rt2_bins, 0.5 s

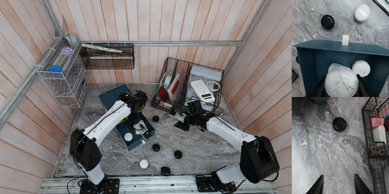R 322 -134 102, 37 46 -81, 88 -46 14, 50. L 242 105 173, -6 -14 -99, -60 79 -7, 48. Camera -111 66 888, 63 -1 -78, -2 -100 0

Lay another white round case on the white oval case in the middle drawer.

0 128 128 128 128 128 128 127 145 136 105 146 122 154 140
